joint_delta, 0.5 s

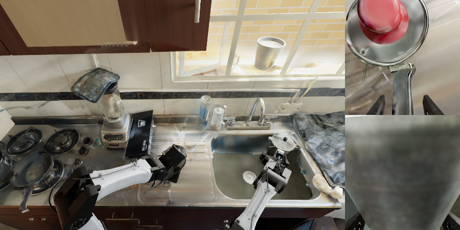R joints -43 172 89 85 -11 1, 473 -631 116, 85 -52 5, -52 -85 -1, 95. L joints -50 94 63 -34 -13 -27, 274 -27 272, 43 -17 -89, -36 -93 0, 50. Camera -116 -62 1043, 70 4 -71, 2 -100 -3

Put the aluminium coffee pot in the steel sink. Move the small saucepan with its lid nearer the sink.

R500504499489500497500 L500500503489498500501
